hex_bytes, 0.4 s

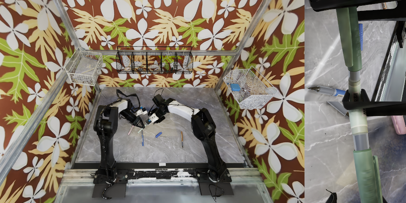R 11 824 483, -42 91 2, -62 -31 72, 40. L -64 809 420, 72 60 -34, 42 -77 -48, 10. Camera 884, 0 78 63, 100 0 0

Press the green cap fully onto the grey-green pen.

84E7FA8117FE7FA7F490B8148027F97F981980EFFF
